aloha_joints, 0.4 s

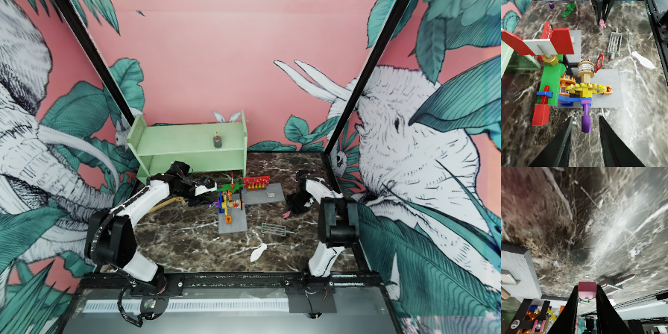R joints 0 103 69 -62 -15 65, 292 -259 50, -11 26 -96, -91 -41 0, 21. L joints -13 92 69 -47 40 64, 314 119 145, 10 -69 -72, -99 -12 -3, 35. Camera -106 -46 891, 63 -2 -77, -1 -100 2
[-0.232, 1.614, 1.197, -0.813, 0.696, 1.124, 0.37, -0.002, 1.806, 1.208, -1.074, -0.264, 1.140, 0.22]

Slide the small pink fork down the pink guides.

[-0.232, 1.614, 1.197, -0.813, 0.696, 1.124, 0.38, -0.004, 1.780, 1.219, -1.110, -0.263, 1.138, 0.00]
